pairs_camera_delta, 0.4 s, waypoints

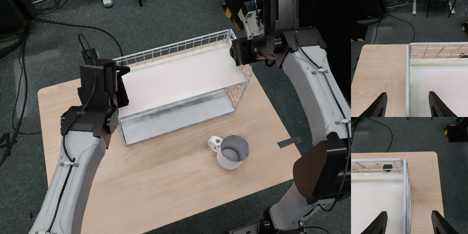R 190 -191 730, -21 -19 96, 95 -28 15, 60. L -188 -73 675, -25 -35 91, 95 -29 15, 59. Camera 812, 0 -44 -90

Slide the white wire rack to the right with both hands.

R: position x=-3 y=+0 z=-2 rotation rx=-0.5 ry=+0.7 rz=-0.7 grip=-60 | L: position x=+0 y=+0 z=+0 rotation rx=-0.2 ry=-0.1 rz=+0.3 grip=-59
